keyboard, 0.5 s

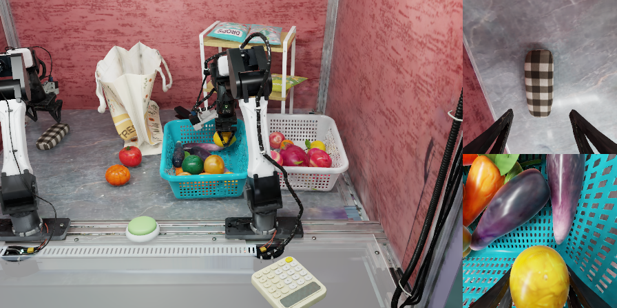R -18 685 1232, -1 100 0, -9 0 100, 63. L -636 667 1336, 4 98 22, 99 -1 -16, 84. Camera 761, 0 52 86, 100 0 0

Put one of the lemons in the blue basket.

R> f18 x6
